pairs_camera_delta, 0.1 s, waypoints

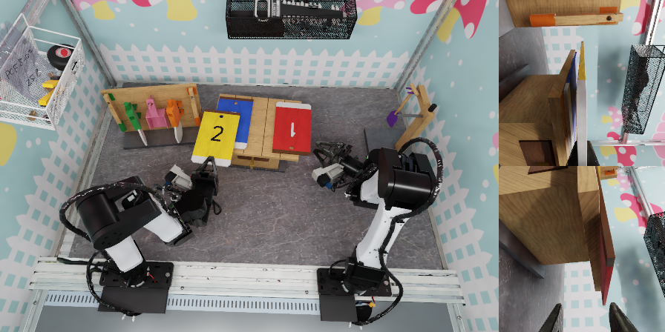R 217 -56 955, -79 -51 34, 3 -59 -81, 38. L -113 -16 891, 14 -86 49, 1 -49 -87, 4. Camera 922, 0 -48 -87

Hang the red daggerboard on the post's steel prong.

R: position x=-4 y=-10 z=-16 rotation rx=+6.7 ry=+0.8 rz=-2.1 grip=+1 | L: position x=+1 y=+0 z=+1 rotation rx=+0.3 ry=-0.3 rz=-0.6 grip=-4
